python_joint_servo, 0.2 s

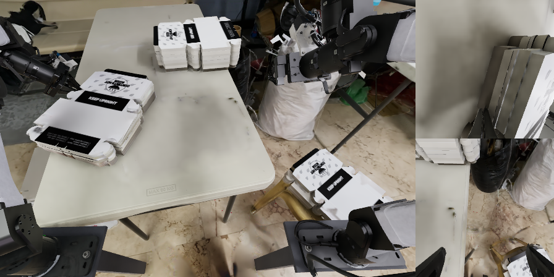R joints 10 82 56 -21 0 0, 391 -241 155, 68 12 -72, 18 -98 0, 91. L joints 23 153 136 -84 41 23, 476 395 27, 13 -65 -75, 3 -75 66, 0. Camera -44 -9 460, 59 -3 -81, -3 -100 2
right.servo_j([0.168, 1.428, 0.986, -0.374, -0.001, -0.008])
right.gripper.move(0.091)
left.servo_j([0.405, 2.674, 2.381, -1.467, 0.724, 0.396])
left.gripper.move(0.000)

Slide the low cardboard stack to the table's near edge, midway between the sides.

left.servo_j([0.324, 2.693, 2.396, -1.533, 0.828, 0.363])
